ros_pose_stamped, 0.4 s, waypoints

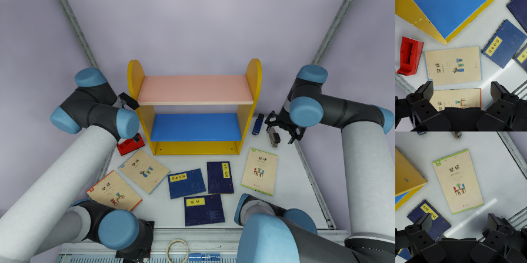R 324 -302 316, -2 1 -100, -65 -76 1, 85. L 334 317 319, 5 -12 -99, -67 -74 5, 85. Camera -133 32 898, 64 1 -77, 0 -100 -1
right_pose: {position: {x: 0.3236, y: -0.3021, z: 0.3163}, orientation: {x: -0.939, y: 0.344, z: 0.013, w: 0.000}}
right_gripper: {position: 0.0849}
left_pose: {position: {x: 0.3338, y: 0.3170, z: 0.3195}, orientation: {x: 0.932, y: -0.357, z: 0.043, w: 0.045}}
left_gripper: {position: 0.0850}

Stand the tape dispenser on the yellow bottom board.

right_pose: {position: {x: 0.3235, y: -0.3020, z: 0.3162}, orientation: {x: -0.939, y: 0.344, z: 0.013, w: 0.000}}
left_pose: {position: {x: 0.4263, y: 0.4001, z: 0.2153}, orientation: {x: 0.895, y: -0.426, z: 0.106, w: 0.075}}
